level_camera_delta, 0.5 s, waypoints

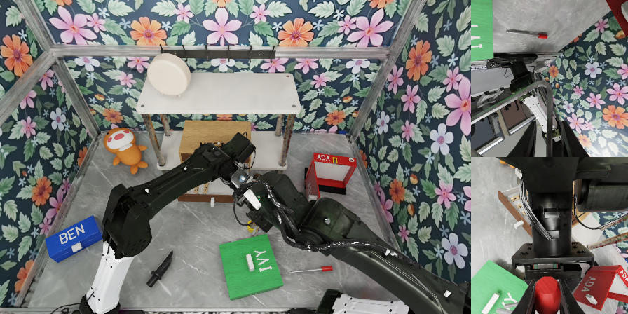R 56 588 363, -32 64 69, 66 -37 65, 23. L 102 669 379, 75 49 -44, 64 -41 65, 28. Camera 883, 1 76 65, 100 -1 0

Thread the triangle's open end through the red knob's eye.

R500500500501500500490 L500498500500501499501
